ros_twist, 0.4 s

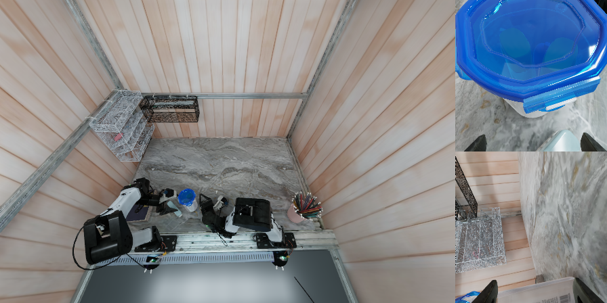R 203 81 63, 86 47 -21, -22 -3 -97, 65. L 177 220 88, 12 -77 -63, -99 -13 -3, 79. Camera -122 -53 882, 64 -2 -77, -2 -100 0

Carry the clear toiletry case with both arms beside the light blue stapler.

right_twist: {linear: {x: 0.004, y: -0.012, z: 0.007}, angular: {x: 0.00, y: 0.00, z: -0.01}}
right_gripper: {position: 0.066}
left_twist: {linear: {x: 0.004, y: 0.013, z: 0.021}, angular: {x: 0.00, y: -0.02, z: 0.02}}
left_gripper: {position: 0.080}
